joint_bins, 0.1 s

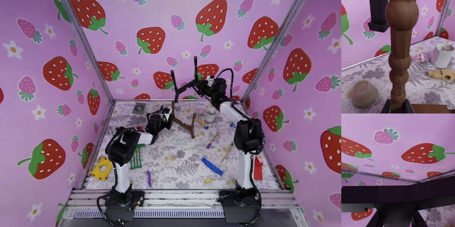R joints 10 124 106 15 -37 76, 600 -92 313, 68 73 -4, 13 -18 -97, 32. L joints -24 112 53 46 12 4, 467 50 141, 77 -60 -20, -62 -79 -1, 16. Camera -124 55 882, 64 0 -77, 0 -100 -1

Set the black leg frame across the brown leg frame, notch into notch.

128 128 128 128 128 128 0 128 128 129 127 128 128 0
